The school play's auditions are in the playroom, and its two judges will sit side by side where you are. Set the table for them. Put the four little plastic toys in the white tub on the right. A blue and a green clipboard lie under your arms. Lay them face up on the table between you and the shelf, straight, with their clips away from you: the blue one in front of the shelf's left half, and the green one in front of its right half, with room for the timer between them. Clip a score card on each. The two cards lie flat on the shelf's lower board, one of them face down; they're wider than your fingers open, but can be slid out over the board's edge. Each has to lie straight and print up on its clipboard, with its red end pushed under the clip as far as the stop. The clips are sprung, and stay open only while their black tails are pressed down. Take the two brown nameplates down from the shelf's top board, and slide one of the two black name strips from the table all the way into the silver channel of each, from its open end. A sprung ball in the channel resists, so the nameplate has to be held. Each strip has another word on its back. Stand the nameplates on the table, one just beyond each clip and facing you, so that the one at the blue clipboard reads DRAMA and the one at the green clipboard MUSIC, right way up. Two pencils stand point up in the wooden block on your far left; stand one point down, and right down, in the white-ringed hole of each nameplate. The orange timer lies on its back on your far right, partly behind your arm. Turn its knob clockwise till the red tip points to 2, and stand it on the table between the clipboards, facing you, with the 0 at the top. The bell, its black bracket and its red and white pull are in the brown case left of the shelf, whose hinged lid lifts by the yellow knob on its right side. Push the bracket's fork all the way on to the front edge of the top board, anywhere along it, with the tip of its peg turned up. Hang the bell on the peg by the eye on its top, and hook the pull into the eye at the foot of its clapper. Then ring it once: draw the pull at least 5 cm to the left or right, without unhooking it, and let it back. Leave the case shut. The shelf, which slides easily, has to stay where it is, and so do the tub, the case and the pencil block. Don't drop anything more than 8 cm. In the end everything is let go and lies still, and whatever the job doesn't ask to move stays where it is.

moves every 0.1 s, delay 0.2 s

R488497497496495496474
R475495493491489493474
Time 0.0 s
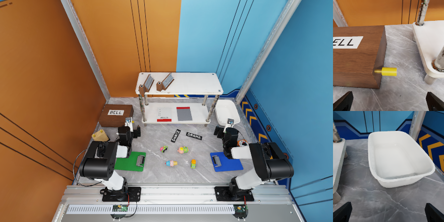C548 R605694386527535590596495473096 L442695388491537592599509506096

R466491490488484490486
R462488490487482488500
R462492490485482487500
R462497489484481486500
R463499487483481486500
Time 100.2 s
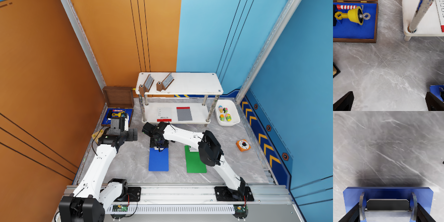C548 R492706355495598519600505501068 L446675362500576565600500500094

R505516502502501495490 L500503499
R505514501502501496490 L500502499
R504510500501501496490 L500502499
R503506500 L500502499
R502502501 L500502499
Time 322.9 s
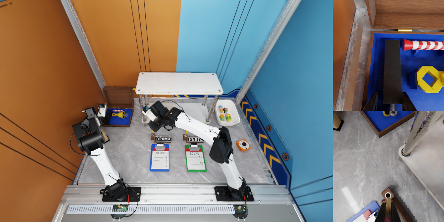C548 R480674375452580536560500580007 L390710416502567574600499499032

R497506499 L500499510
R497505499 L499498509
R496503499 L498497507
R496503499 L497496506
R497503499 L497496506
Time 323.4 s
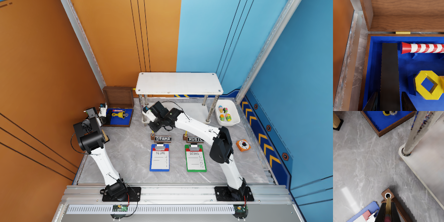C548 R479675375452580536560500580007 L390711417502566575600499497032

R497503499 L497496506
R497503499 L497496506
R498501500 L498497504
L498497502
L499498501
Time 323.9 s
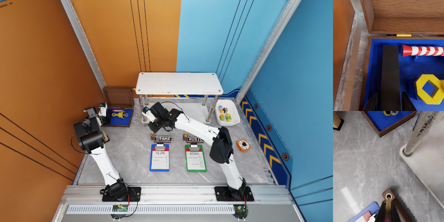C548 R479675375451579536560500580007 L390710418502566575600499498032

L499498501
L499498501
L499498501
L499498501
L499498501
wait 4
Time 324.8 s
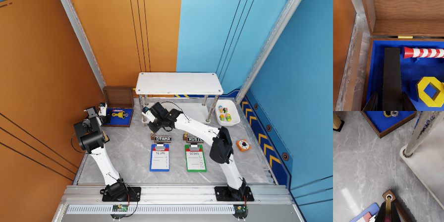C548 R479676375451579537560500580007 L390710419501565576600500499032

R501503500
R501505500
R500506500
R499504500
R499502501
R499502501
R499501501
R498500501
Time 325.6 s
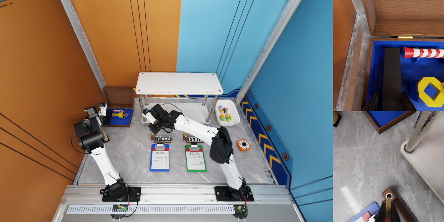C548 R479679374452580536560500580007 L390710419501565576600500499032

R498500501
R499501501
R499501501
R499501501
R499502501
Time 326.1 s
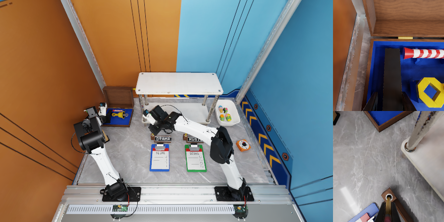C548 R479682374452580536560500580007 L390710419501565576600500499032

R499504500
R499505500
R500506500
R500506500
R499506500
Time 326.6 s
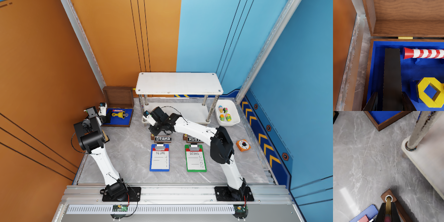C548 R479685374452580536560500580007 L390710419501565576600500499032

R499505501
R499505501
R499503501
hold
hold
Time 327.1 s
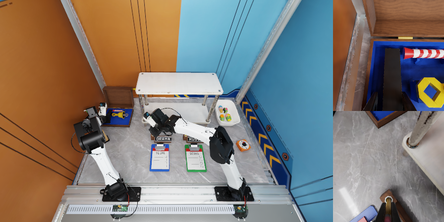C548 R479687374452580536560500580007 L390710419501565576600500499032

hold
hold
hold
hold
R499500500501499500537 L501500499500500500468
R499500500500499500537 L501500499500500500468
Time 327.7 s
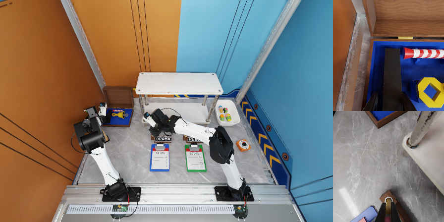C548 R479687374451579537560500580007 L390710419501565576600500499032

R500500500500499500526 L501500499500500500479
L500500499500500500478
L500500499500500500478
hold
L501487498
L501474497
L503460494
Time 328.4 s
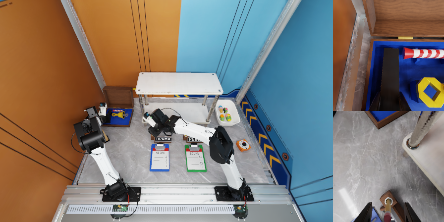C548 R479687375451579537560500580043 L390710419501565576600500499022

L505446492
R503496497 L513439490
R506492495 L519437488504500502490
R507490494 L521449487504500502490
R510485492 L528464481
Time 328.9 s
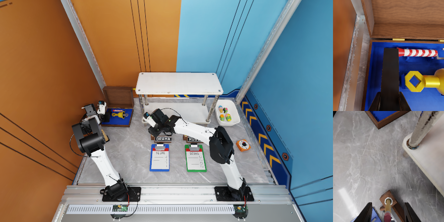C548 R479687375451579537560499580043 L392700416502567574600498498022

R512483491 L530475477
R514483489 L532477473
R512489491 L522478481
R515491490 L521472482502497502490
R519493489498501497500 L522471481502497502490
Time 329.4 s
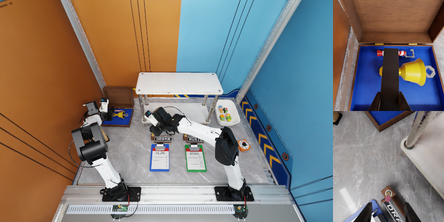C548 R482680372450578538560499580043 L403688409504566575600498496022

R523492487497502497500 L528472475501497501490
R518493490498502498500 L521475482501497501490
R524497490497503498500 L520475482501497501490
R532504490495504496500 L521477479501496501490
R540509489493506495500 L527477474500497501490
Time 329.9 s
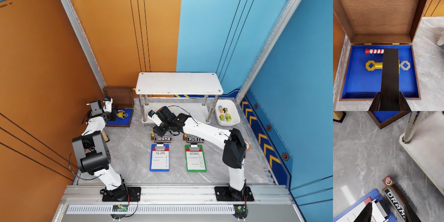C548 R488674368451578537560499580043 L414678402503565576600499496022

R531506494495506497500 L521479479
R532505493494506497500 L520476481501497501490
R535506491494506497500 L520478479500496501490
R544509489493507496500 L527478474499496500490
R535508492494506497500 L520482478500497501490
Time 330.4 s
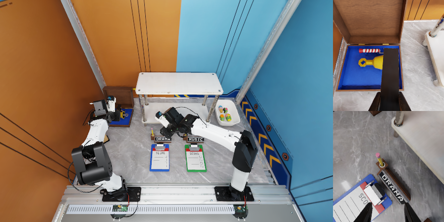C548 R501676365456582536564500577043 L424671396503565576600500496022

R533506492494506497500 L518480478500496501490
R534508491493506497500 L519481478499495501490
R543512489492507496500 L525479475499495500490
R534509491493506496500 L519481480500496500490
R534508492493505497500 L516476481501495501490
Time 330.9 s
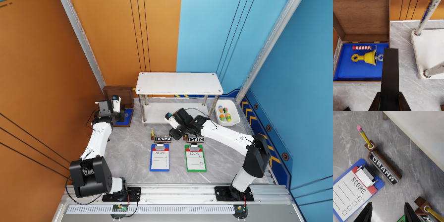C548 R516677362462585535569502572043 L436664388504566575600500495022

R535509491493505497500 L517474482501495501490
R544513488491506495500 L522468480502495501490
R535510491493505496500 L516468485504496501490
R533509491493504496500 L514465485504494501490
R536512490492503496500 L515466485503494501490
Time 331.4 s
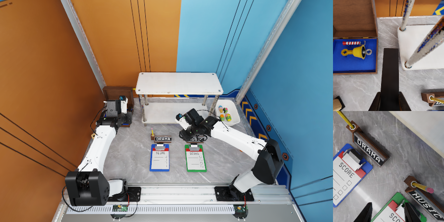C548 R529678361466588534575503567043 L446658382505568574600499494022

R545514489491504495500 L522464483503494501490
R534511490493503495500 L515470486503495501490
R533510490493502496500 L512468486503493501490
R535511490492502496500 L512467486503493501490
R543514488491503495500 L519462486503493501490
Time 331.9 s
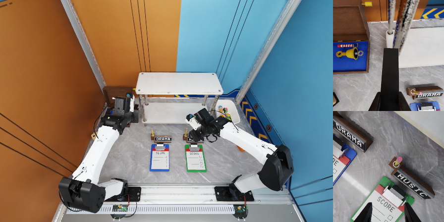C548 R544679360472591532579504561043 L457648377505567574600499494022

R534511490492503496500 L513472490503494501490
R532511489492502496500 L511475493501492501490
R534512490491502496500 L512478494499492502490
R542514488490503495500 L519470495500493502490
R533512489491502496500 L512476495501494501490
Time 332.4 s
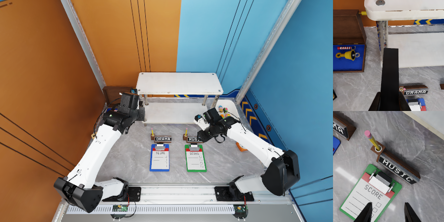C548 R558682359477593528583504556043 L467637373505566575600499495022

R531511488492501497500 L504481498501493502490
R533511489491501497500 L501485501500492502490
R541513489490503497500 L506481505501493502490
R531511490491502497500 L504485503502495502490
R529512488491501497500 L497490507502495502490
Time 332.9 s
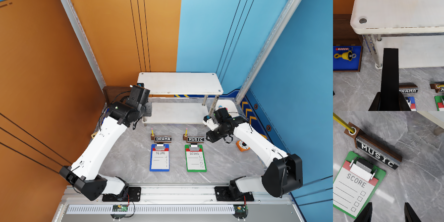C548 R572683359482595525586503550043 L475629373504566575600498496022

R531513489490501497500 L492494511502495502490
R540514489490502497500 L493493518502495502490
R531513490490502498500 L493494515502496502490
R529515490489501498500 L493494510503496502490
R531517491488501498500 L494493504503497502490
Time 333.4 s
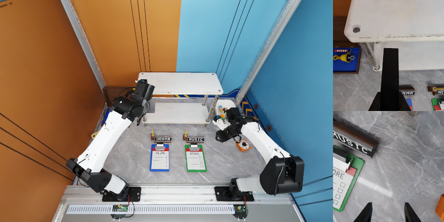C548 R589685359488597523591501543043 L477628377503567574600499498022

R539517493488502498500 L494491502503498501490
R529512494490502498500 L494492502503498501490
R528509496491501498500 L494492502503498501490
R532507498492501497500 L494494502503498502490
R541509499491503497500 L495494502503498502490
